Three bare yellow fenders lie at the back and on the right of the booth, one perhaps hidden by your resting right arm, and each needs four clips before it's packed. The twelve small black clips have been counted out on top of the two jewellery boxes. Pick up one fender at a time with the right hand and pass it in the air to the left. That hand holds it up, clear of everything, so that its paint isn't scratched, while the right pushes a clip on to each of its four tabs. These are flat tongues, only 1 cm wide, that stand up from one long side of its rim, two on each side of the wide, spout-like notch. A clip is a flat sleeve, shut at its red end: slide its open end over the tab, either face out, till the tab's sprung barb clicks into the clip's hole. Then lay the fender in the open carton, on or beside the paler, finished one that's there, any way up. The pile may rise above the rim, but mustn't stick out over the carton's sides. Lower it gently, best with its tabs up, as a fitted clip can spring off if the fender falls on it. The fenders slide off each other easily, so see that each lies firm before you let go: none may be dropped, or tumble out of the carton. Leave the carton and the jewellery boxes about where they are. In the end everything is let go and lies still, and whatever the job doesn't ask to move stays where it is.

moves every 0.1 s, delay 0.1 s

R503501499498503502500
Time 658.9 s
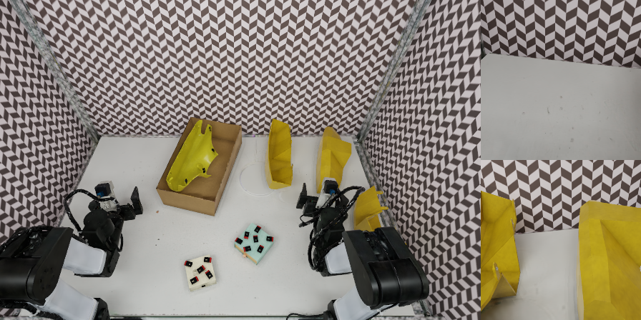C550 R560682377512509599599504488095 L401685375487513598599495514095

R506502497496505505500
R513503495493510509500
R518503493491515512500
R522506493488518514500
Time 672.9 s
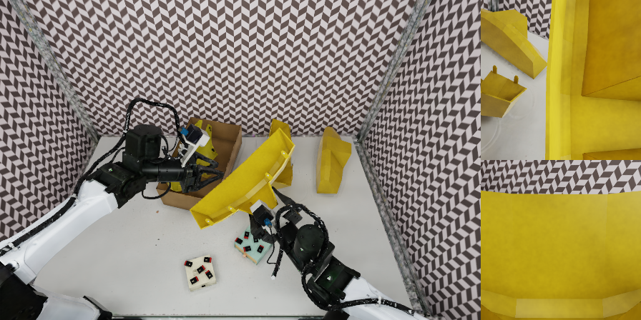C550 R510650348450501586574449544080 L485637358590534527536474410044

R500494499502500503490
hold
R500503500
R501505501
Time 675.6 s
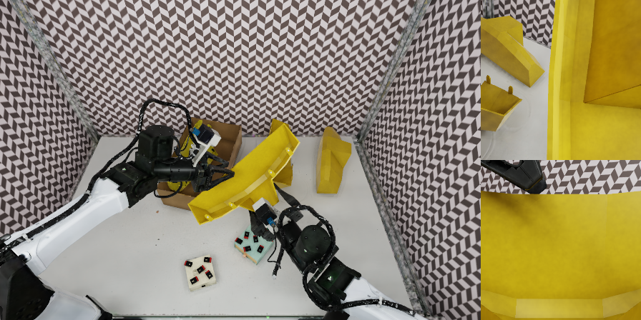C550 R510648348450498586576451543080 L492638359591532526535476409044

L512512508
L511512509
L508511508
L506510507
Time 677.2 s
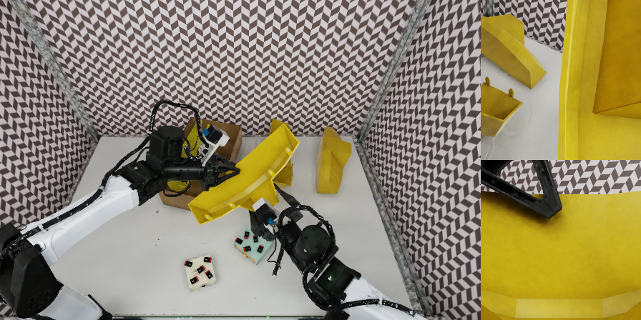C550 R510649348450498586576451543080 L496641362591533526535474410003

L499502500
L499502500
L499502500
L499502500
L499502500
L499502500
L499502500
L499502500
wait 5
R500499500500500500516
R500499500500500500516
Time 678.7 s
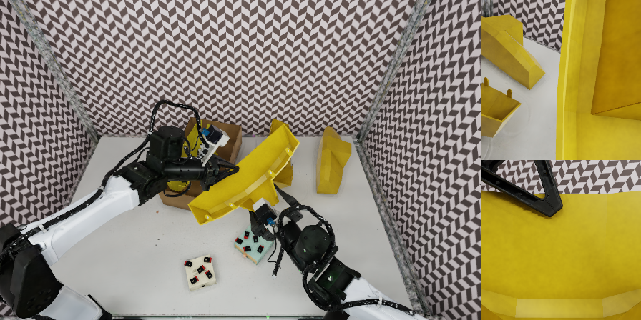C550 R510649348450498586576451543080 L496641362591533526535474410003

R499498500500500500514
L501496499
L501493499
L501494499
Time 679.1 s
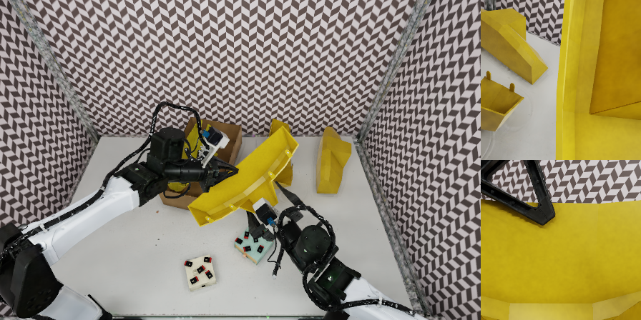C550 R510648348450498586576451543094 L495643362590534527537474411003

R503501491 L501494499
R507503482500499499500 L501494499
R514506472499499497500 L501494499
R519515469496500494500 L501494499
R514530480492500484500 L494489500504498497497
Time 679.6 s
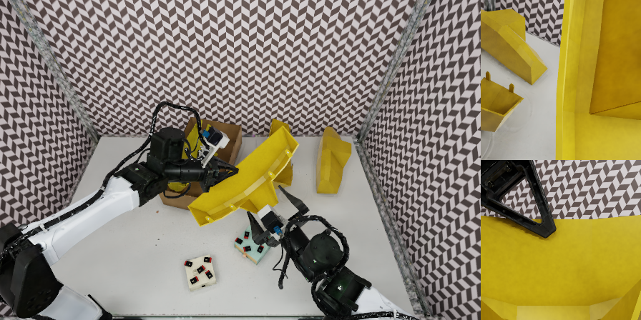C550 R513642339447491584577453544094 L495643362590534527536474411003

R505545493487500475500 L487484502507495495497
R496556503483499467500 L477475500513491491497
R493549502484497467500 L468469500517486489497
R493542501486495469500 L464464502520483487497
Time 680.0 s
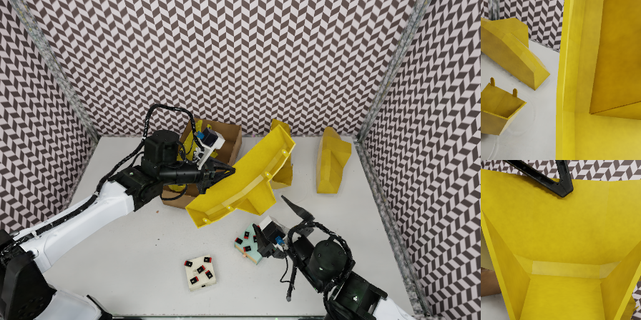C550 R513651338446512583565443550094 L491640360590528533539479410003

R493541500486493470500 L464460504521482485497
R493540499486492471500 L463460506522482485497
R493539498485491472500 L462462506521481485497
R493538496485490473500 L461461506521481484497
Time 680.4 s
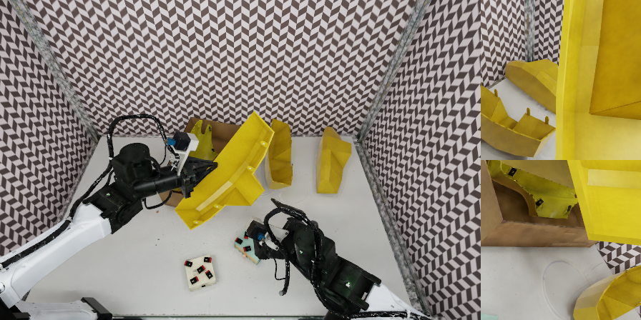C550 R510660339448536577546435561094 L480630359586510550550492414003

R494538496484489474500 L461460504521481484497
R494537495484489475500 L460459504522481484497
R495536494483489476500 L459459503522480484497
R495535493483488476500 L458460502522480484497
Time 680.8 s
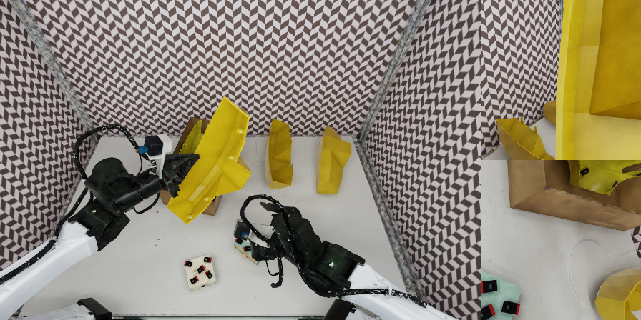C550 R507669340453559566524437574094 L470621359578488562562502422003

R496535493482488476500 L457460501522480484497
R497535492482488477500 L455460500522480484497
R498534491481488478500 L454460498523480484497
R499535490480488478500 L454461497522481484497
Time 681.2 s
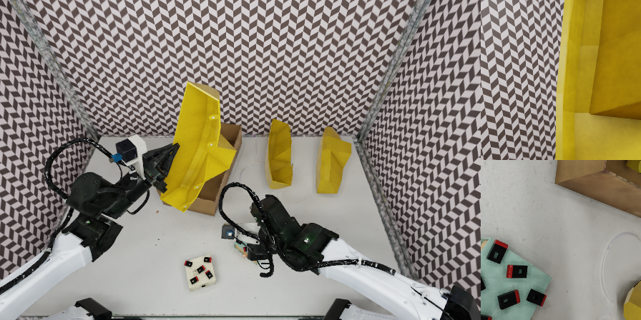C550 R503678341462577551504446584094 L459611359564466569575508434003

R501533490480489480500 L457464495521482485497
R503527489483491484500 L465471495517485487497
R505524488484492486500 L469476495514487488497
R505521487485492487500 L472481496512489490497
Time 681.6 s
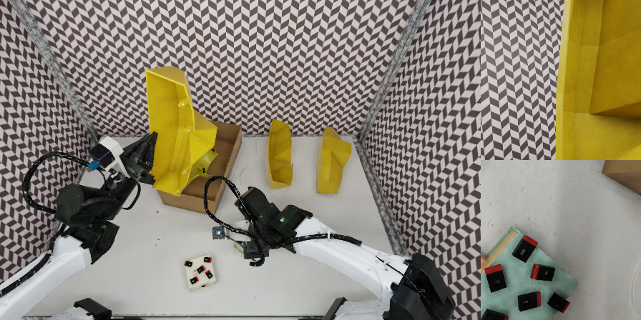C550 R501685341471589537490459591094 L450601357551447568583510446003

R504520489485492488500 L474487499510489491497
R505520488486493489500 L478492501507491492497
R507517488488495491500 L484498503504493494497
R507516487489495491500 L488503505501494496497
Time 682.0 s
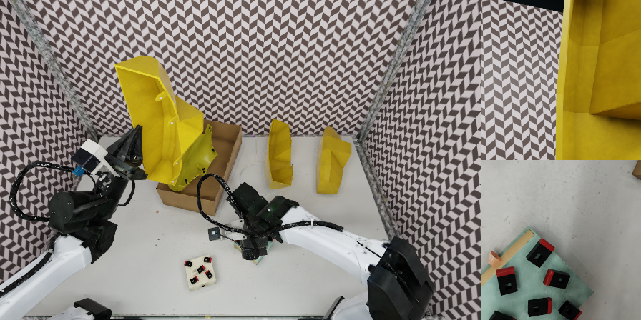C550 R499689341477593528483468593094 L445596355543437564587511452003

R507515488488495491500 L491506506499495497497
R506516489487495490500 L493509507497496497497
R506517489487495490500 L494510508497496498497
R507517488487495490500 L494511508496497498497
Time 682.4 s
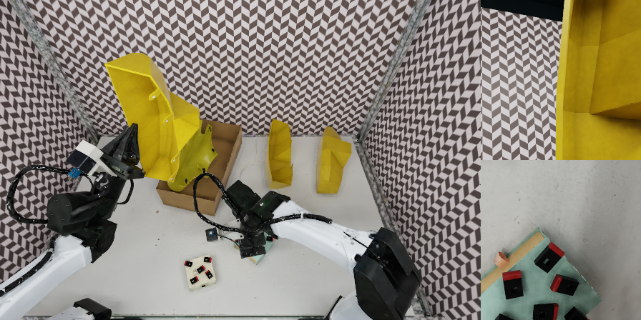C550 R498691341481596522479474594094 L444595355541435564588510454003

R509514487489496492500 L496509508497497499497
R510510487491497494500 L497505505498498499497
R510508487492497495500 L498502502
R509507488492498495500
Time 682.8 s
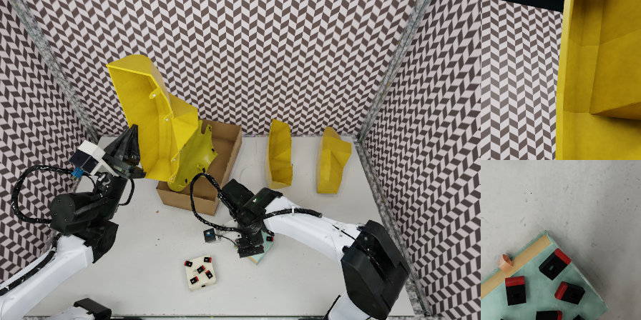C550 R498693341484597519476478594094 L443597357538436567590508456003

R509507489493498496500
R509507489493498496500
R508508490494498496500
R507507492495499497500
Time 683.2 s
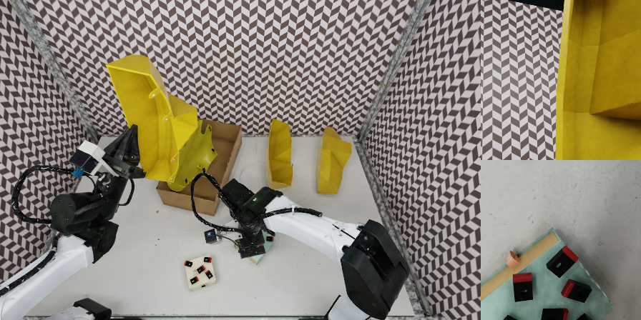C550 R499693339485598515474482595094 L442597357538436567590508457003

R504504495497499498500
R503502497
R501501498
hold
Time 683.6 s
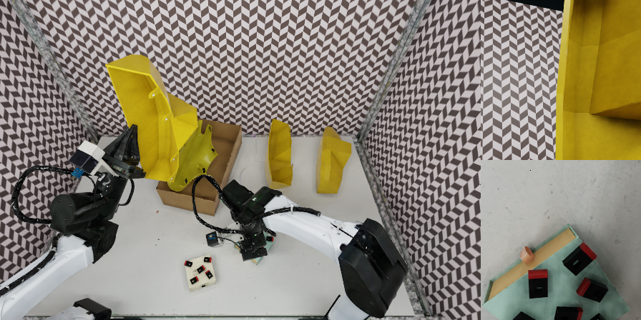C550 R500694338487598512473485595094 L442597357538436567590508457003

hold
R502511500498501497460
R503521500495502495460
R503521500495502495460
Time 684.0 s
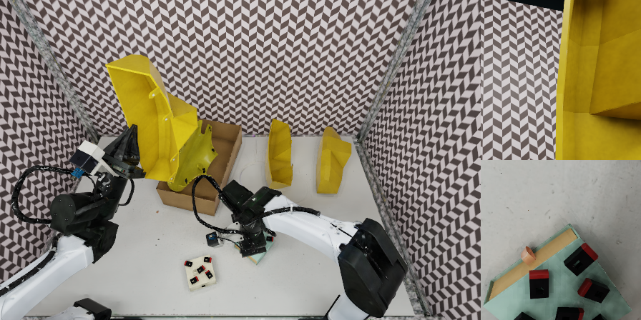C550 R500696338489599510473487595055 L442597357538436567590508457003

R503521500495502495471
R502517499496501496481
R502517499496501496495
R502515499497501497500
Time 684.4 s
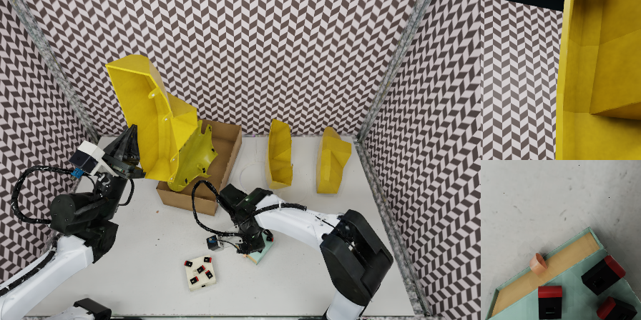C550 R501703337495600504473495596027 L442597357538436567590508457003

R502512499498501497500
R501510499498501498500
R502511499498501498500
R502512499498501497500
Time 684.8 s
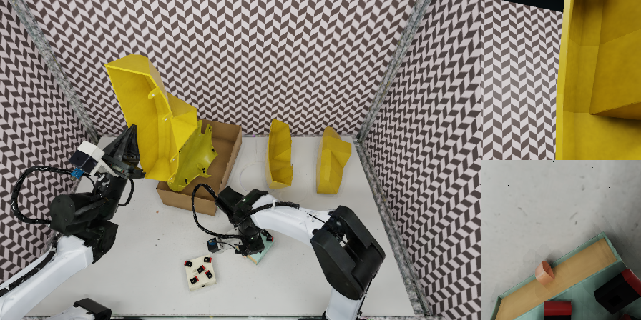C550 R502706337498600502473498596027 L442597357538436567590508457003

R502512499498501497500
R502510499498501498500
R501506500
R501504500
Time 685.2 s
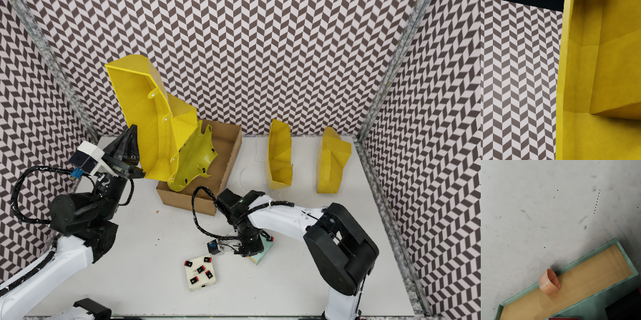C550 R502708336500600500473500596027 L442597357538436567590508457003

R501504500
R501504500
R501504500
R501504500
R501504500
R501503500
R501503500500501499474
R501503500500501499474
R501503501500501499488
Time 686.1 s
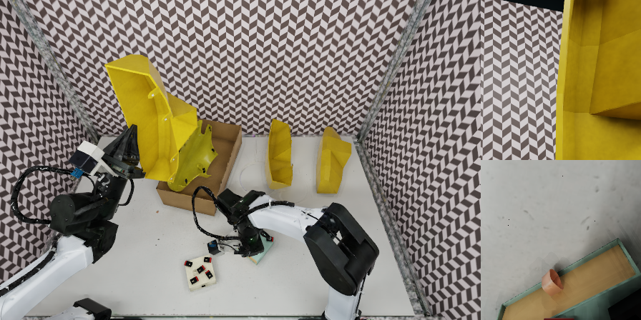C550 R502708336500600499473501596013 L442597357538436567590508457003

R501503501500501499488
R501503501500501499488
R499497502502500501490
R498490503504500503490
R496479505507500506490
R494468507510500509490
R490455506512498511490
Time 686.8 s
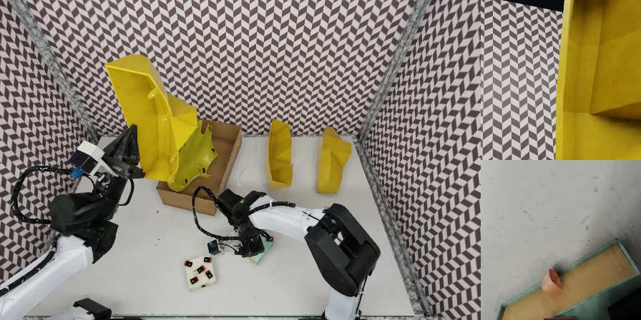C550 R502707336497600501473498596013 L442597357538436567590508457003

R487447504514496511490
R484447502517493513490
R481448501521491514490
R480449502523490516490
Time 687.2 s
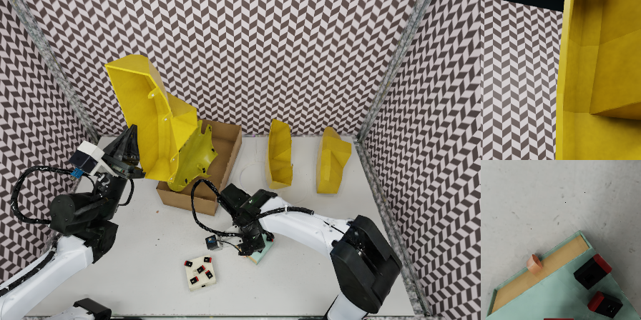C550 R498695337485598514471482594013 L442597357538436567590508457003

R480451502525490516490
R479451504525490516490
R477450505526490517490
R477448506527490518490
